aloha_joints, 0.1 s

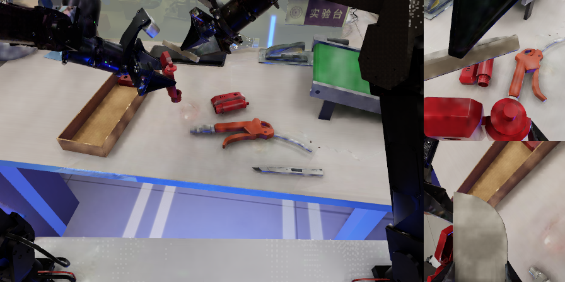R joints 28 123 118 -52 -41 7, 402 47 190, 3 77 -63, 57 -53 -63, 39. L joints -11 90 61 -17 44 38, 365 101 162, 33 -78 -52, -92 -39 0, 68. Camera -143 -15 491, 69 3 -73, 2 -100 -2
[-0.198, 1.567, 1.069, -0.301, 0.770, 0.657, 0.77, 0.492, 2.143, 2.055, -0.905, -0.714, 0.127, 0.44]

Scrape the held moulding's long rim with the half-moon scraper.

[-0.198, 1.567, 1.069, -0.301, 0.770, 0.657, 0.31, 0.419, 2.062, 1.904, -0.896, -0.689, -0.006, 0.00]
